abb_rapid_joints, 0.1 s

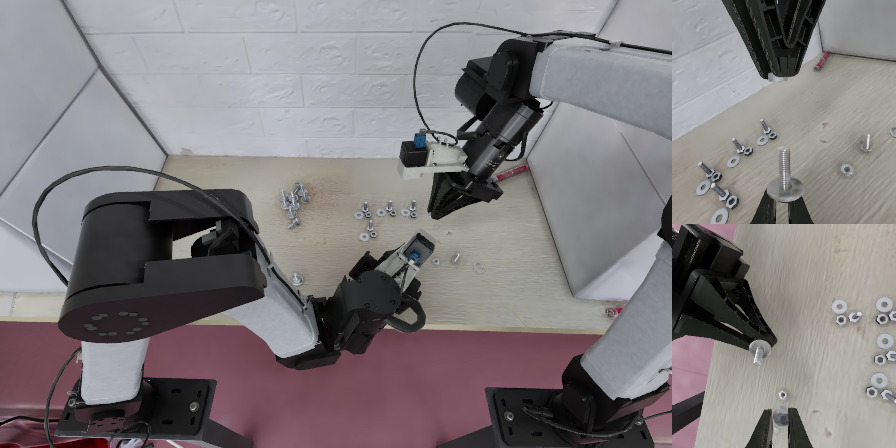R joints 18 104 86 -78 -29 -81, 272 -134 132, -23 43 -87, 97 18 -17, 11. L joints -74 118 41 63 -43 8, 233 -89 71, 85 -50 -18, -53 -79 -30, 9. Camera -85 12 569, 60 3 -80, 3 -100 -1
T_ROB_R: MoveAbsJ [18.3,104.2,86.2,-77.8,-28.9,-81.3], vmax, fine, tool0;
T_ROB_R: g_MoveTo 11.5;
T_ROB_L: MoveAbsJ [-74.0,117.9,40.8,62.8,-42.8,7.7], vmax, fine, tool0;
T_ROB_L: g_MoveTo 9.5;

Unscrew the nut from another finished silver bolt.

T_ROB_R: MoveAbsJ [17.4,108.2,89.4,-74.6,-19.5,-81.7], vmax, fine, tool0;
T_ROB_R: g_MoveTo 0.0;
T_ROB_L: g_MoveTo 0.0;
